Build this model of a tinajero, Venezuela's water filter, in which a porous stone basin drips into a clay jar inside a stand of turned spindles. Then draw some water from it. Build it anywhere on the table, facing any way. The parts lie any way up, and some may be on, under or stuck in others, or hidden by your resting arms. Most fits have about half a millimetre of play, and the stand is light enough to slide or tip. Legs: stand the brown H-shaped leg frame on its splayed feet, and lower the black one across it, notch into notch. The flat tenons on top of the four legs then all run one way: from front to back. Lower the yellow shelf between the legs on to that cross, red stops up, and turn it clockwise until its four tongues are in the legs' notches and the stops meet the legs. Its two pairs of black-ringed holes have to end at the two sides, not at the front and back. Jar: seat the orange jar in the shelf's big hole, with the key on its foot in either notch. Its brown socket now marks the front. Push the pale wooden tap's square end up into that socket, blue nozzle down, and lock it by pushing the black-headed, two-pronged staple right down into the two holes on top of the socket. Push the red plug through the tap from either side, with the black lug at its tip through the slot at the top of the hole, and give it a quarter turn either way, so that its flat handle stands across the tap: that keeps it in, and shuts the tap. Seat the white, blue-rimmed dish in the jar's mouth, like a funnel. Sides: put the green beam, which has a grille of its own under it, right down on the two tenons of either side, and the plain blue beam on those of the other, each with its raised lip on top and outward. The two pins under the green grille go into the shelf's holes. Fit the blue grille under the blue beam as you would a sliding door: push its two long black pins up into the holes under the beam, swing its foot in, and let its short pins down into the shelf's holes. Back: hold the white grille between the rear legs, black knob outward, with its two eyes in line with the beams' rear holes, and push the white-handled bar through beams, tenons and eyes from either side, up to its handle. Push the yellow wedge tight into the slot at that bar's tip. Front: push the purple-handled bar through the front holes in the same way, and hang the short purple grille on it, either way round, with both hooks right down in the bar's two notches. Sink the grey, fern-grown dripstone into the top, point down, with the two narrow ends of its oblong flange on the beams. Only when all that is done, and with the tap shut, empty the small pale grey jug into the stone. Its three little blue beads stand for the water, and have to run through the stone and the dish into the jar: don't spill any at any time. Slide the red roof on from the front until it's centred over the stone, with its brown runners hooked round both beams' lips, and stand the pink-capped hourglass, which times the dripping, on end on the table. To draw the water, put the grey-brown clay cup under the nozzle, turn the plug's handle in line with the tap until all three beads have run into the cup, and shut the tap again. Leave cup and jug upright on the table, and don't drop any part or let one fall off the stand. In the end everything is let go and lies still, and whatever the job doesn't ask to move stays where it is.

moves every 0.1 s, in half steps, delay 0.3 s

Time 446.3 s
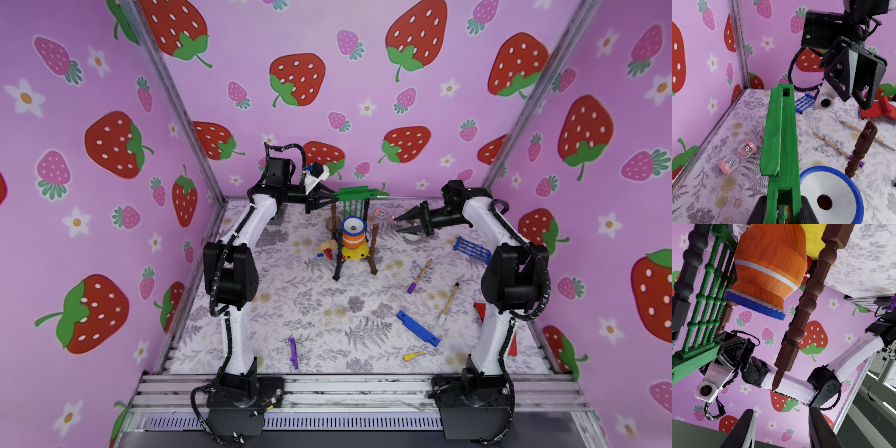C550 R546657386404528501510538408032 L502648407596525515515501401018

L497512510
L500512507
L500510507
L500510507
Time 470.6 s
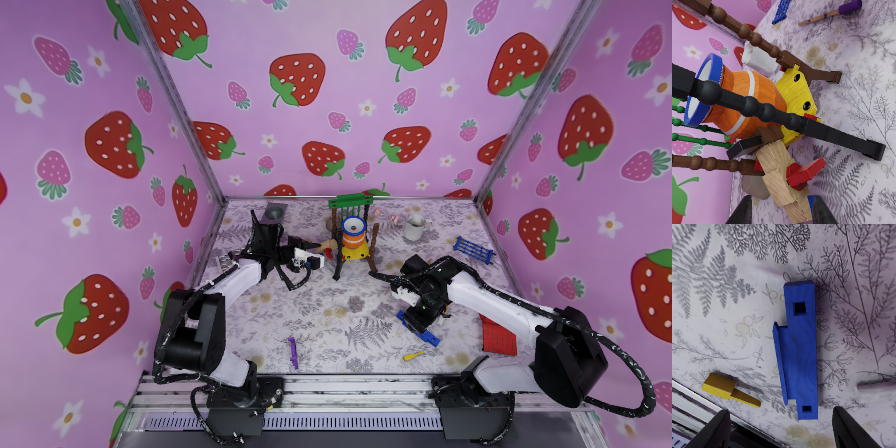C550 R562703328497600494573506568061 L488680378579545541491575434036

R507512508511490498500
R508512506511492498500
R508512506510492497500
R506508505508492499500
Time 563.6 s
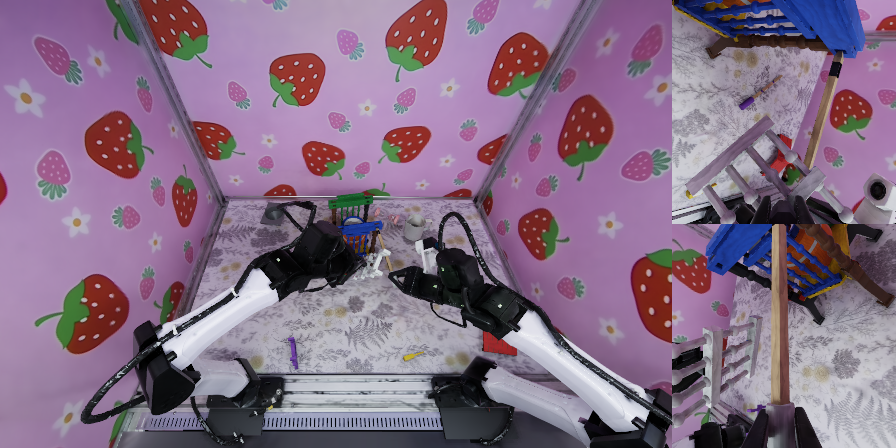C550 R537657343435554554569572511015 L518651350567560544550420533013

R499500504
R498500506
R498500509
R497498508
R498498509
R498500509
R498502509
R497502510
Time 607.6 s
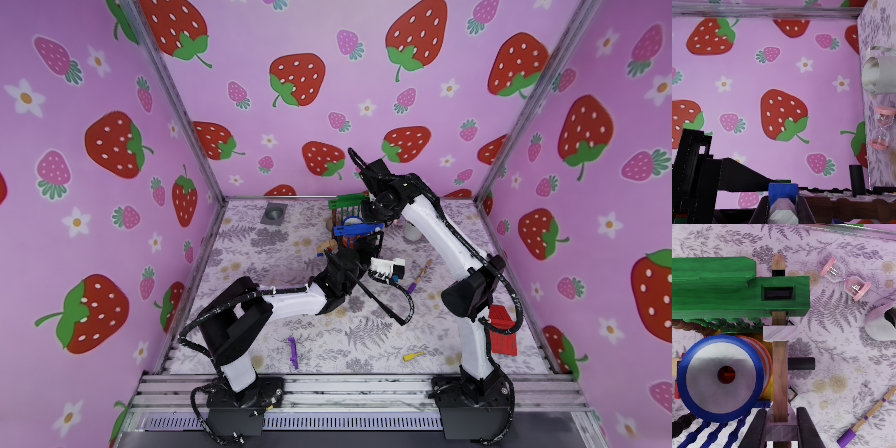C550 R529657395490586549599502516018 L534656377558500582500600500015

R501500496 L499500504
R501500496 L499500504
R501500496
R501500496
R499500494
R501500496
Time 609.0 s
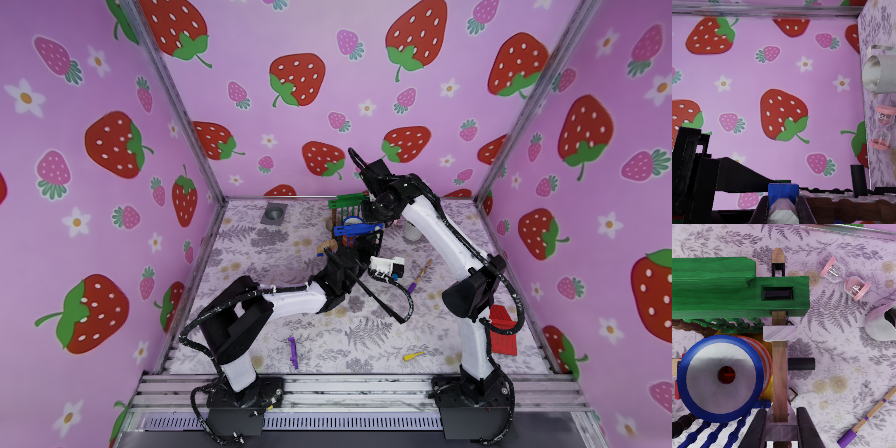C550 R529657395490586550599502516018 L534656378558500582500600500015

R503500490
R501500488
R501500488
R501500488
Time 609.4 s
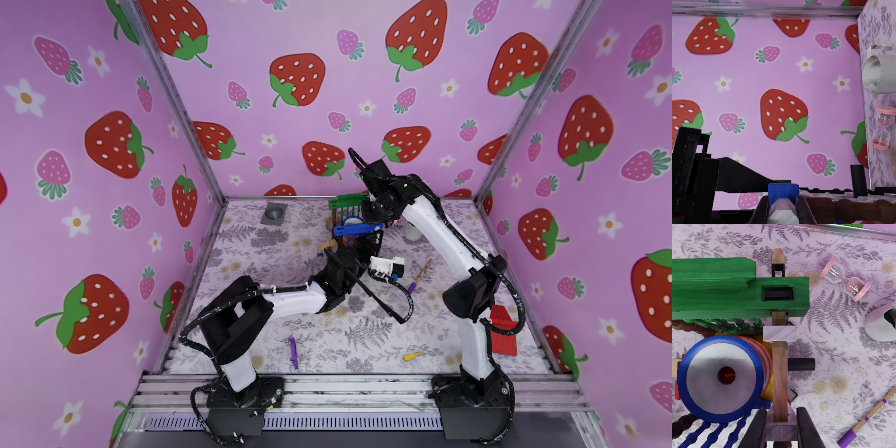C550 R529657395490586550599502516018 L534656378558500582500600500015

R501500488
R501500488
R501500488
R501500488
R501500488
R501500488
R501500488
R501500496500500497514
R500500500500500500511
R500500500500500500509
R492500497
R492500497
R492500497
R492500497
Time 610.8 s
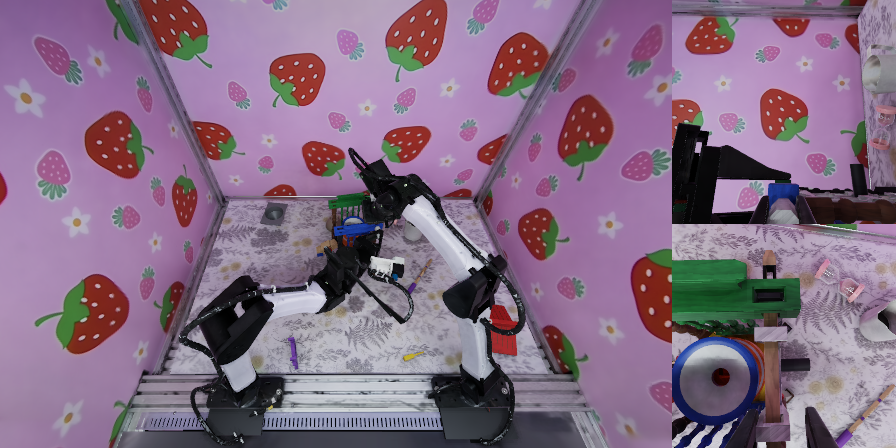C550 R530657395492586551599500515028 L534656378558500582500600500015

R492500497
R492500497
R492500497
R494500498
R494500498
R494500498
R494500498
R494500498
R494500498
R494500498
R496500499
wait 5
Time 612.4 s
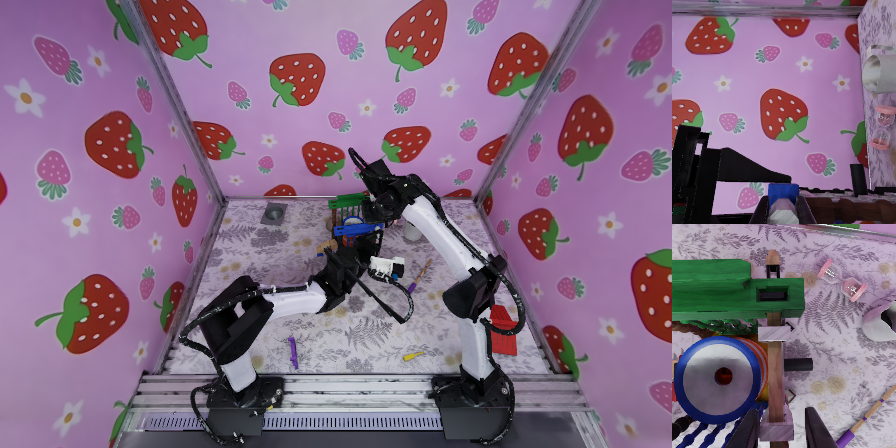C550 R530657395491586550599501516028 L534656378558500582500600500015

hold
L500500500500500500520
L500500500500500500520
L500500500500500500517
R503498502 L498508499
R505498504 L498512499
R505498504 L498512499
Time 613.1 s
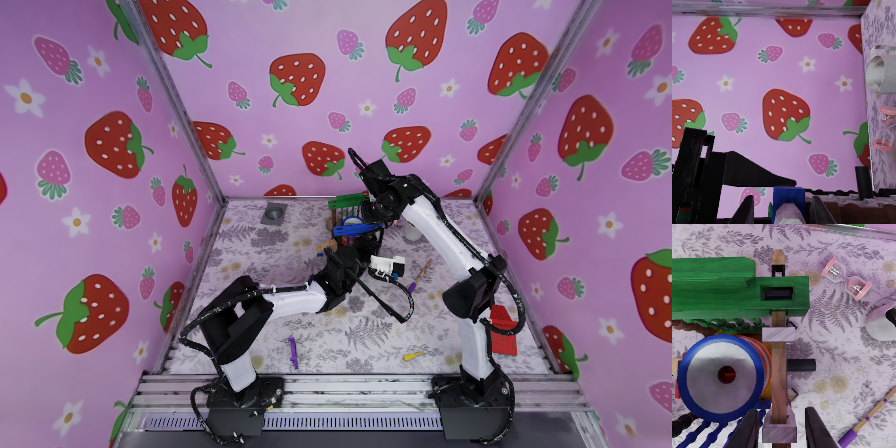C550 R529657395490586550599502517028 L534655378558498582501600501033

R503498502 L498512499
R503498502 L498510499
R503498502 L498510499
R503498502 L498510499
R503498502 L498510499
R503498502 L498510499
R503498502 L498510499
R503500502 L498510499
L498508499
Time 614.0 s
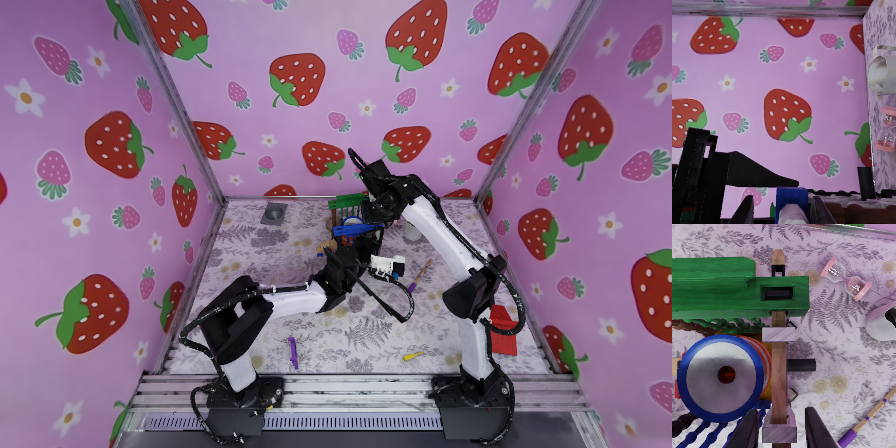C550 R529657395490586550599502516028 L534655378558498582501600501033

L500504500
hold
hold
hold
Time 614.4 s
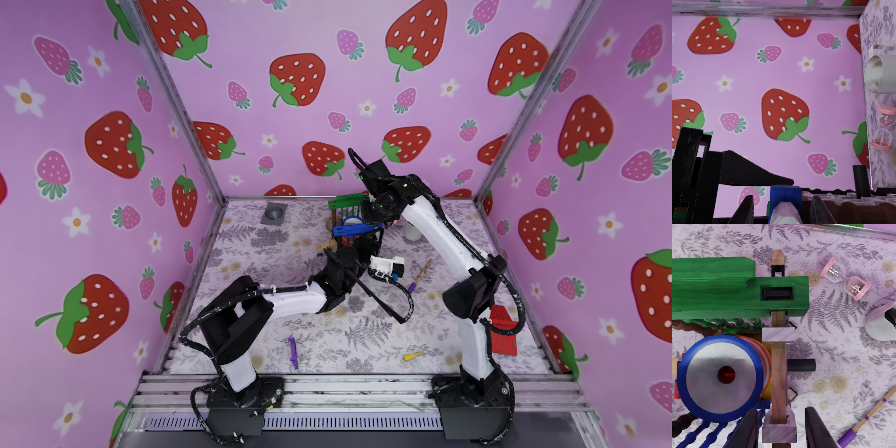C550 R529657395490586550599502516028 L534656378558500582500600501033

hold
L492498484
L485498469
L474496454
L465482447
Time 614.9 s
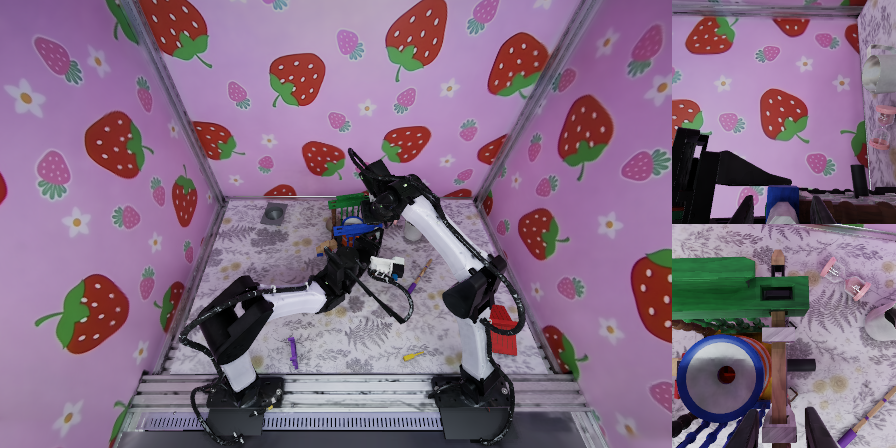C550 R529657395490586550599502516028 L534657378558500582499600500033

L462478437
L461472434
L453450443502502491500
L444434451499502487500
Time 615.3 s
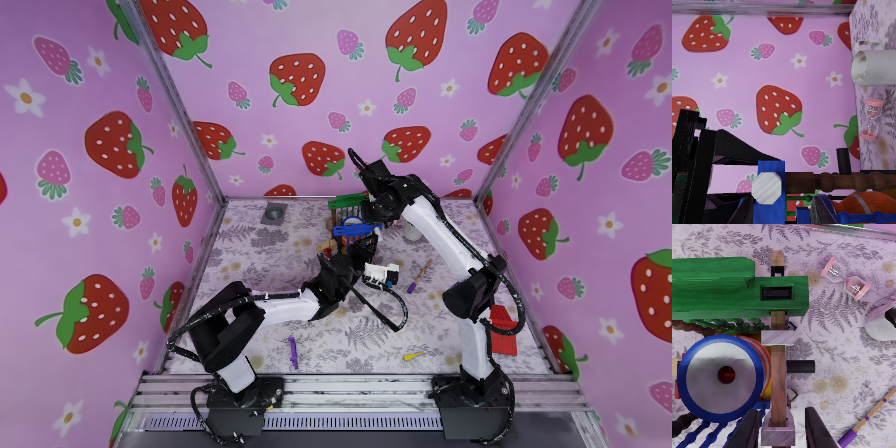C550 R529657395490586550599502516028 L528659372557502582498600499034

L447436464497500488500
L449438478490504483500
L447446491483506480500
L450454498480508480500
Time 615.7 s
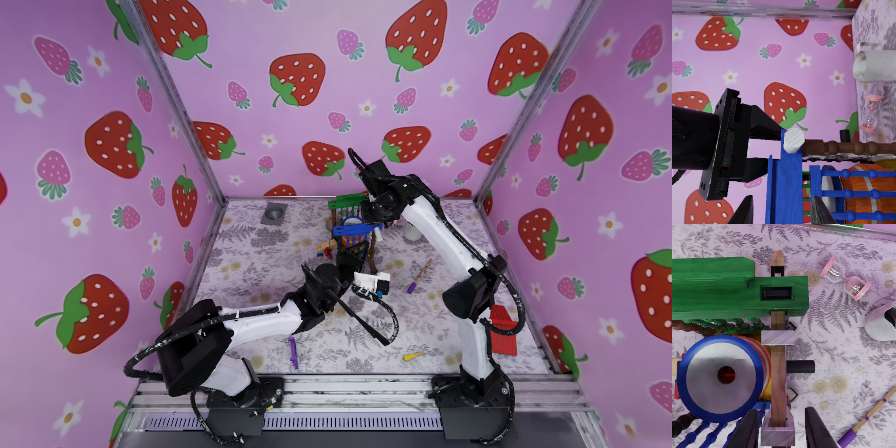C550 R529657395490586550599502516028 L520650363558498582503600500034

L454446498475512474500
L460436500472518467500
R501488496 L462430504468520462500
R502476494 L466428502468522459500
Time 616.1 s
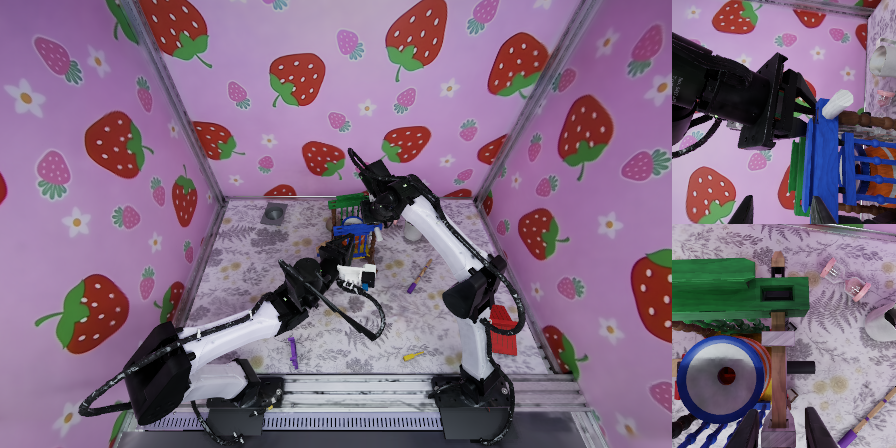C550 R529658395490586550599502516028 L510643364557500582513599492034

R502466487 L474438498466524458500
R501460486 L477444498466526458500
R498460486 L478450499465526460500
R497458488505500504500 L480448500465528460500
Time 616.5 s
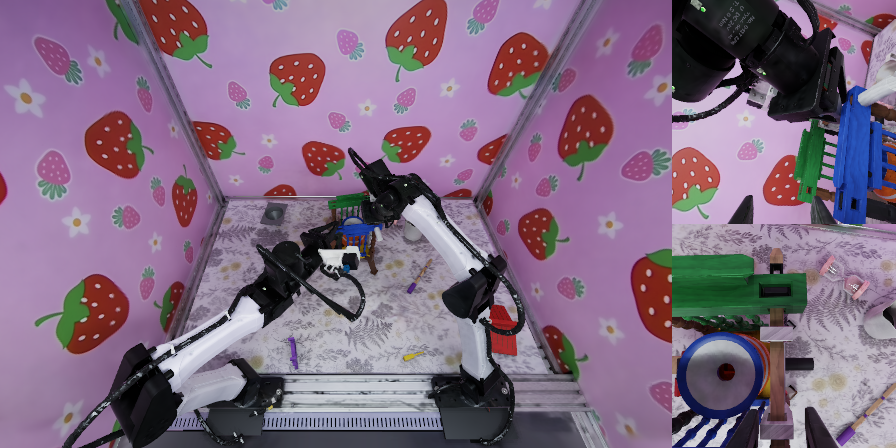C550 R530656393491587548599501516028 L501635368560501580530592477034

R497456490506502505500 L482446501466528458500
R497454490508502506500 L485450504466530458500
R497452483511500506500 L487460511464530461500
R496450475511498506500 L488468516463532463500
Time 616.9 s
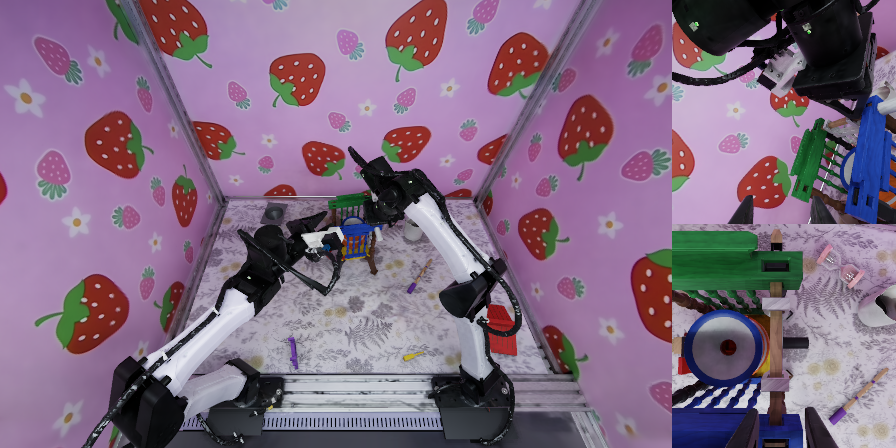C550 R531652388492589545598499518028 L495629372565502576545579459034

R493448452510488500500 L487474525463534466500
R489448427507478498500 L484476528464534464500
R484458417506470492500 L482484539465536467500
R481464429508464493500 L480488545469536467500
